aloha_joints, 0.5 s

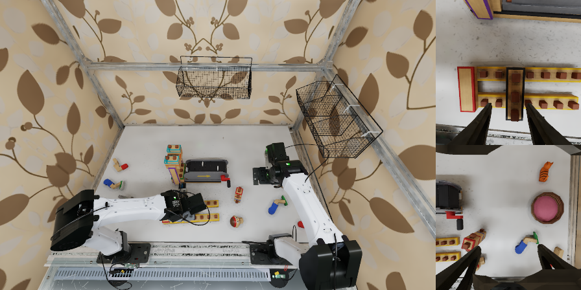R joints 7 67 59 -59 3 6, 264 -282 176, 39 0 -92, 1 -100 0, 93. L joints -68 89 53 -48 -19 -70, 155 75 68, 34 4 -94, 7 -100 -2, 58. Camera -112 -76 867, 63 1 -78, 1 -100 0
[-1.190, 1.555, 0.918, -0.834, -0.334, -1.226, 0.61, 0.126, 1.166, 1.029, -1.021, 0.052, 0.099, 0.99]

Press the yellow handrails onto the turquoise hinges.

[-1.151, 1.624, 0.877, -0.685, -0.325, -1.178, 0.61, 0.121, 1.165, 1.035, -1.018, 0.054, 0.097, 1.00]
